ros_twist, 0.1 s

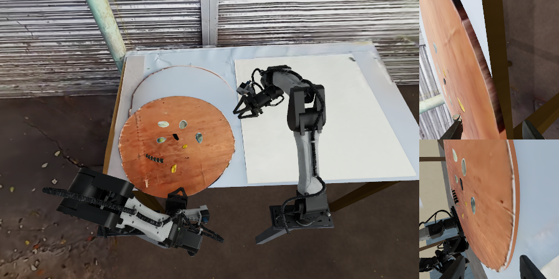R 407 -112 60, -27 83 -50, 15 -48 -87, 50. L 84 123 13, 80 -14 -58, -56 13 -82, 56. Camera -151 24 860, 48 -1 -88, -4 -100 0

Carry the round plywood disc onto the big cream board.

right_twist: {linear: {x: 0.000, y: 0.000, z: 0.000}, angular: {x: 0.00, y: 0.00, z: 0.00}}
right_gripper: {position: 0.050}
left_twist: {linear: {x: 0.003, y: 0.019, z: -0.002}, angular: {x: 0.01, y: -0.08, z: -0.03}}
left_gripper: {position: 0.056}
